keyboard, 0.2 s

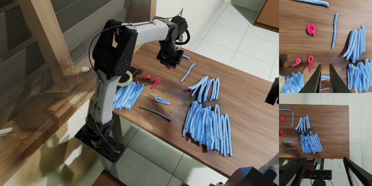R 398 427 292, 24 88 41, 85 1 -52, 92. L 153 626 645, 28 94 18, 86 -16 -48, 21. Camera 734, 0 79 62, 100 0 0

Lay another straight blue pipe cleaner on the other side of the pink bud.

L> a23 f1 s14 k1 l1 x1
